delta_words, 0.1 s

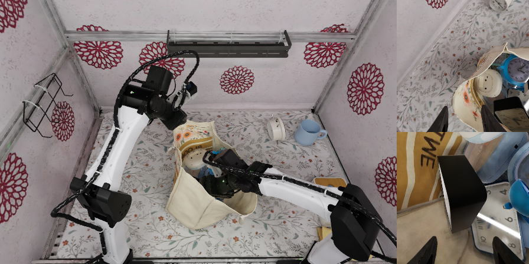R 26 766 359, -60 79 9, 79 58 21, 67. L -62 570 538, 35 80 49, 64 18 -75, 41. Camera 891, 0 77 64, 100 0 0

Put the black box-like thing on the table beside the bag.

R left 10 down 4 away 2 ccw 2 tipleft 2 open 1 L right 0 close 1
